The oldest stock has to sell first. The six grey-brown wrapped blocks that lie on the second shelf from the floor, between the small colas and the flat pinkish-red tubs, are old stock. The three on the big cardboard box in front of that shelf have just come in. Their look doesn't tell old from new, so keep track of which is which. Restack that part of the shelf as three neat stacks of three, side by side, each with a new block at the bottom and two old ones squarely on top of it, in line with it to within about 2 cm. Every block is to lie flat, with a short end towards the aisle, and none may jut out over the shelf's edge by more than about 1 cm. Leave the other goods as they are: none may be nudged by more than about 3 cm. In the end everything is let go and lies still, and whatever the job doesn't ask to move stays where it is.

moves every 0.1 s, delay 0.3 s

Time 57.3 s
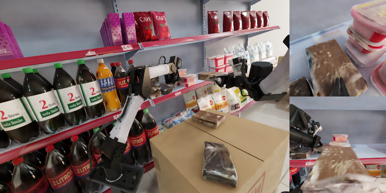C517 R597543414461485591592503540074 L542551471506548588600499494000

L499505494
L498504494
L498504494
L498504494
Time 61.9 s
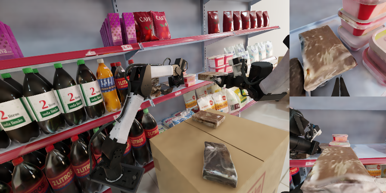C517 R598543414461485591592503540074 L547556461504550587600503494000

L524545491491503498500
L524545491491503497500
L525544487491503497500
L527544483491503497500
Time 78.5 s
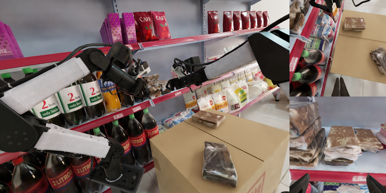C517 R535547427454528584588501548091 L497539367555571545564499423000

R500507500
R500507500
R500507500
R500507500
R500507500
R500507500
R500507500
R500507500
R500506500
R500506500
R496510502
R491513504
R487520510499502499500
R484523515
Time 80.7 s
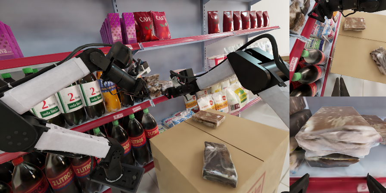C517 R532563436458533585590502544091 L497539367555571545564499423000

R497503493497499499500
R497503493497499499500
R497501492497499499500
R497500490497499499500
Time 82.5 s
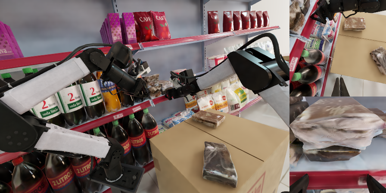C517 R533565434459536584590503543091 L497539367555571545564499423000

R499494499
hold
R500502501
R500502501
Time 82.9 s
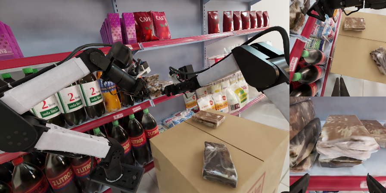C517 R531558432457531585590502545091 L497539367555571545564499423000

hold
hold
hold
hold
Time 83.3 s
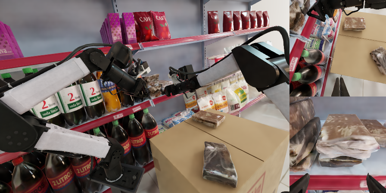C517 R531558432457532585590502544091 L497539367555571545564499423000

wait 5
R500502501
R500503501
R500503501
R500503501
R500503501
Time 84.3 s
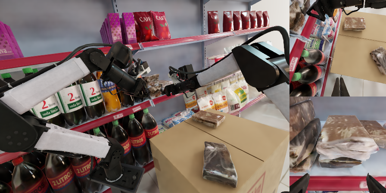C517 R531557433457531585590501544091 L497539367555571545564499423000

R500504500
R500504500
R500504500
R503504503
R506504505501500500500
R506504510
R505505514502501501500
R498504517
R492505519
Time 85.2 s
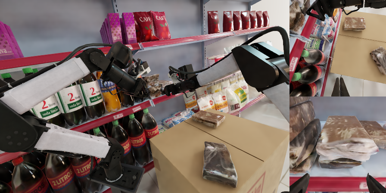C517 R531557433457531585590501544091 L497539367555571545564499423000

R490505520
R492507520
R491508518
R491509517
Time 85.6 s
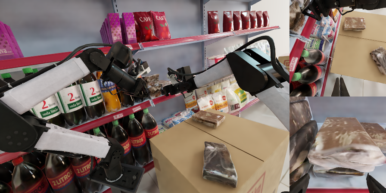C517 R529558439458529586590501544091 L497539367555571545564499423000

R492507512
R494506509
R497504505
R498503502
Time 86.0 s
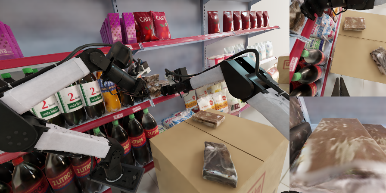C517 R526560445458529586590501544091 L497539367555571545564499423000

R499503500
R499504500
R499504500
R499504500
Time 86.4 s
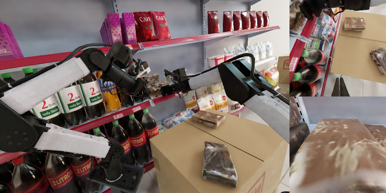C517 R526560446458529586590501544091 L497539367555571545564499423000

R499504500
R499504500
R499504500
R499502500
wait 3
R500500500501500500460
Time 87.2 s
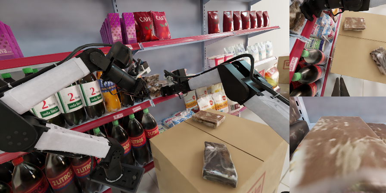C517 R525561446458530586590501544091 L497539367555571545564499423000

R500500500501500500460
R500501500500500500460
R500501500500500500460
R500501500500500500460
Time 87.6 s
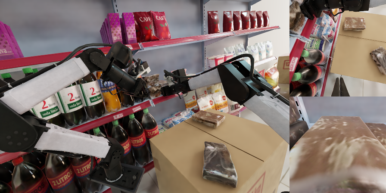C517 R525561446458530586590501543076 L497539367555571545564499423000

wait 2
R500498500
R501495500
R500489500
R500482500
R507475500501499500490
R514468499
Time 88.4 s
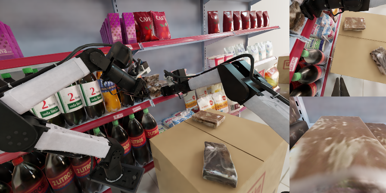C517 R525561446458530586590501543077 L497539367555571545564499423000

R516462492503498501490
R515456483503496501490
R514455479503496501490
R511453479504496502490
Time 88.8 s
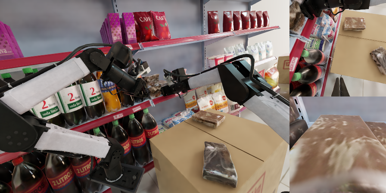C517 R525561446459532585590501543077 L497539367555571545564499423000

R508453484505497503490
R507453488505498504490
R506453491506498504490
R506452492506498504490
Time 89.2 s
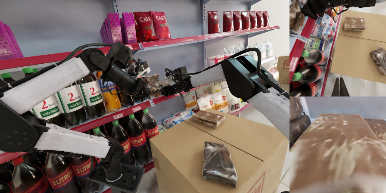C517 R528561442458535583589500545077 L497539367555571545564499423000

R506453492506498504490
R506452492506498504490
R505453492506498504490
R504454494507499504490
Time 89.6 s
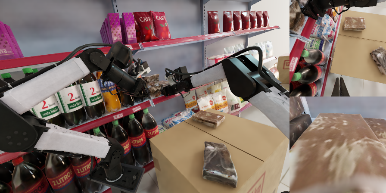C517 R528561442458536583589500545076 L497539367555571545564499423000

R503456497508499504490
R502457498508500503490
R501459499509500503490
R501460500509500502490
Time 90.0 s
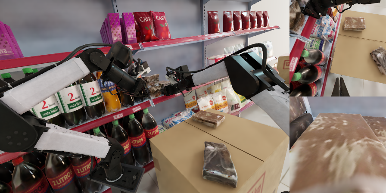C517 R529561440456538582588502547076 L497539367555571545564499423000

R501466500508500502490
R500473501507500502490
R500483502505500501490
R500494502
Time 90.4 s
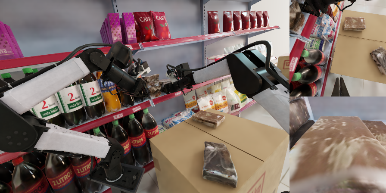C517 R529556439455535582588503547076 L497539367555571545564499423000

R500501502
R500503503
R500503503
R502502499 L500500500500500500540
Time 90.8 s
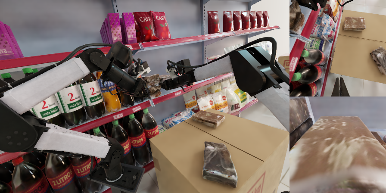C517 R529550439455530584588502547076 L497539367555571545564499423000

R503501496 L500500500500500500540
R508500486 L500500500500500500540
R512500477 L500500500500500500540
R517499467 L500500500500500500540
R519496464 L500500500500500500524
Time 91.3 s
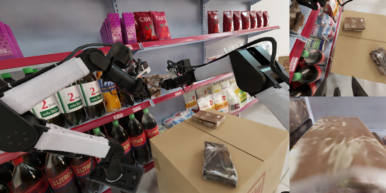C517 R529549439455529584588502547076 L497539367555571545564499423043

R522495460 L500500500500500500509
R525497457
R528503454
R530508452
